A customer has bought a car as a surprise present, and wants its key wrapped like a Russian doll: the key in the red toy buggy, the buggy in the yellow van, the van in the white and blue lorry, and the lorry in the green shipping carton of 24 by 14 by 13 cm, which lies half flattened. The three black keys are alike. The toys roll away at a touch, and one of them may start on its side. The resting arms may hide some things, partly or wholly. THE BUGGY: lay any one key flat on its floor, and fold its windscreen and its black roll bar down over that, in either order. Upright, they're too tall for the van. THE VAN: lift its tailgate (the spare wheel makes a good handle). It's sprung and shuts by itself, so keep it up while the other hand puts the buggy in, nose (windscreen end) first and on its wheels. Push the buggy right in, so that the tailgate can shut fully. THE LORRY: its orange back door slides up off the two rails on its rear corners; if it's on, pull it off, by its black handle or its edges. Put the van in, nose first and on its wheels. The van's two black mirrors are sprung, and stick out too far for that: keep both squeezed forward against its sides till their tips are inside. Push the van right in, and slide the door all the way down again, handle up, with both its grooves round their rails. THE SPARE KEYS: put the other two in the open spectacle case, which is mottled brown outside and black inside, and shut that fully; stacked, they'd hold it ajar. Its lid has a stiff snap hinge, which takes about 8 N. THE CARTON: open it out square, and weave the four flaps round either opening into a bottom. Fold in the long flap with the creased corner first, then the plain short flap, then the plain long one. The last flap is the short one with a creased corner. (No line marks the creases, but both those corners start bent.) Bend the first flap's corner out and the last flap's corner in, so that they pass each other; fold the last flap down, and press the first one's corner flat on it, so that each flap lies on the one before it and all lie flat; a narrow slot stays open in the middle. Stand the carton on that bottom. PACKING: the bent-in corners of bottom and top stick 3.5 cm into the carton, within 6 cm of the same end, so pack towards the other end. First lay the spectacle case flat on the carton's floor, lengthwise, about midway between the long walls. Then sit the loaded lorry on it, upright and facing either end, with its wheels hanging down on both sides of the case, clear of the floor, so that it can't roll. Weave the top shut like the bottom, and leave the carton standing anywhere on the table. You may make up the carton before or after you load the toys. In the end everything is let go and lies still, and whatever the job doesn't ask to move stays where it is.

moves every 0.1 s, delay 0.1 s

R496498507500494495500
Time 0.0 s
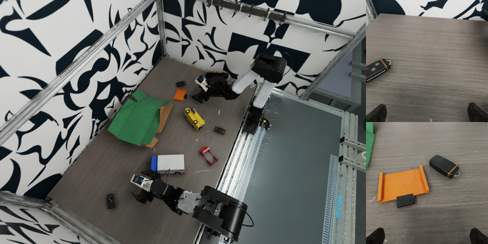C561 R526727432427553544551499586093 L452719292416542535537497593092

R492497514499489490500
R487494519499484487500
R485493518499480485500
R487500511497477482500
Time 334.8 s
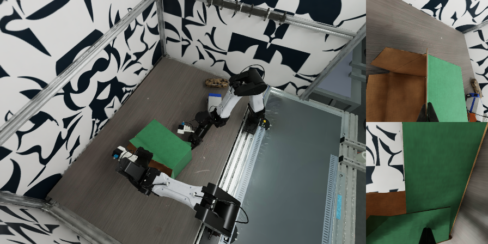C561 R511728333442538428520592533000 L458695324481550584547429553003

R517480527502502502500
R519474523
R520466516501499500500
R516460510
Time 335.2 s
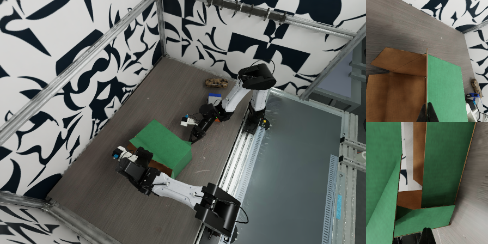C561 R514720341438537431518593533000 L458695324481550584547429553003

R510469500501498497500
R506482494502498495500
R502493493502499495500
R502496494502499495500
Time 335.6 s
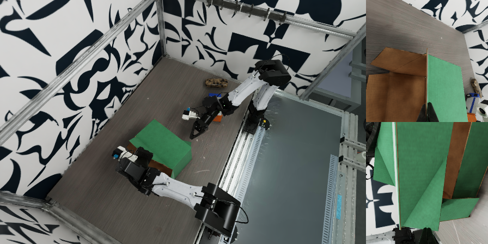C561 R515709342437535431516593532000 L458695324481550584547429553003

R502496497501500497500
R501494499
R501494500
R502494500
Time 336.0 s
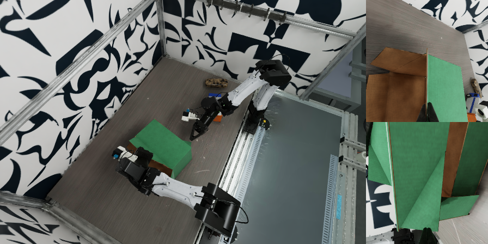C561 R515709341439538431520592534000 L458695324481550584547429553003

R502493500
R502493499
R502493499
R502493499
R502493499
R502493500
R501494500
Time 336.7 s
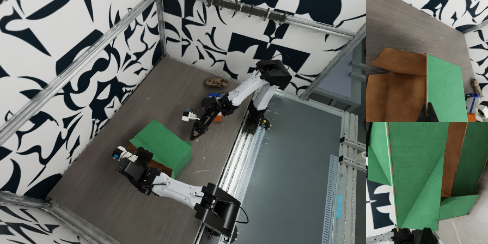C561 R515709341439538431520592534000 L458695324481550584547429553003

R501496500
hold
hold
hold
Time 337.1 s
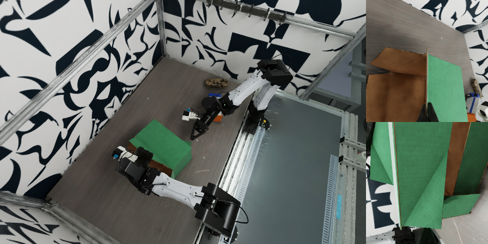C561 R515708341439538431520592534000 L458695324481550584547429553003

R500498500
R499501498
R498505496
R497508494
